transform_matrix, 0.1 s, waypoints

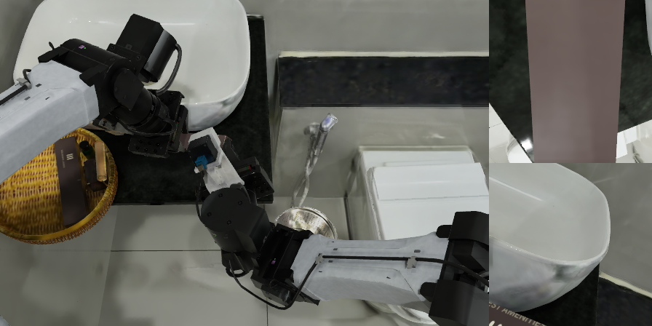R 324 16 174, 98 12 -14, 17 -91 38, 0. L 357 101 140, 21 -30 -93, 94 -21 27, 27. Camera 0 -2 701, 49 -1 -87, 0 -100 1
right matrix: 0.081 0.167 0.983 0.324 0.395 -0.911 0.122 0.016 0.915 0.378 -0.140 0.174; gripper: 0.000
left matrix: 0.277 0.939 0.206 0.357 0.932 -0.210 -0.295 0.101 -0.234 0.274 -0.933 0.140; gripper: 0.027

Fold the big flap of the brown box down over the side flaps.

right matrix: 0.094 0.183 0.979 0.323 0.402 -0.906 0.130 0.014 0.911 0.381 -0.158 0.170
left matrix: 0.276 0.937 0.214 0.356 0.932 -0.206 -0.299 0.099 -0.236 0.282 -0.930 0.141; gripper: 0.025
